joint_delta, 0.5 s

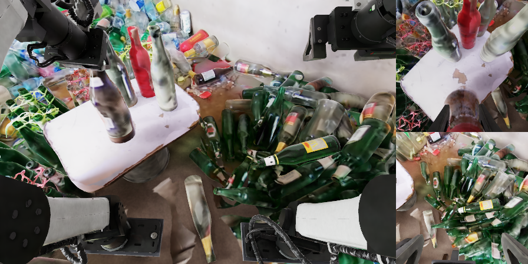R joints -12 77 99 -84 -7 -12, 276 -239 590, 49 1 -87, 3 -100 0, 94. L joints 10 73 83 -68 6 13, 299 237 545, 54 0 -84, -7 -100 -4, 36. Camera -83 -1 832, 58 3 -81, 4 -100 -1

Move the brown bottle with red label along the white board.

L678566576520652670464
